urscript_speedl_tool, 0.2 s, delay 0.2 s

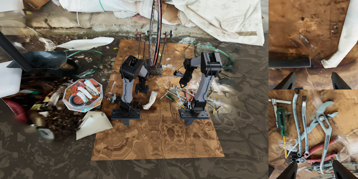R 437 927 796, 0 100 -1, 64 1 77, 63. L 64 953 715, 0 100 1, 97 0 -23, 66. Camera 1057, 0 78 62, 100 0 0

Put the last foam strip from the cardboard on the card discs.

speedl(in_tool([0.000, 0.000, 0.000, 0.00, 0.00, 0.00]), a=5) # right
rq_move(80) # right
speedl(in_tool([0.005, 0.059, 0.026, 0.01, 0.02, 0.16]), a=5) # left
rq_move(72) # left
